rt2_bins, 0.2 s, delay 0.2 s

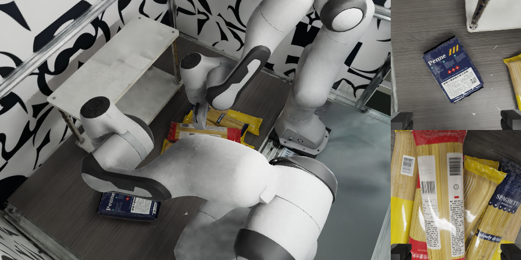R 283 -77 167, -15 -7 -99, 45 -89 -1, 78. L 326 306 317, -2 3 -100, -2 -100 -3, 78. Camera -109 516 1177, 32 -43 -84, -82 -57 -2

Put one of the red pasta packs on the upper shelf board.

0 127 132 125 128 129 129 0 128 128 128 128 128 128 0
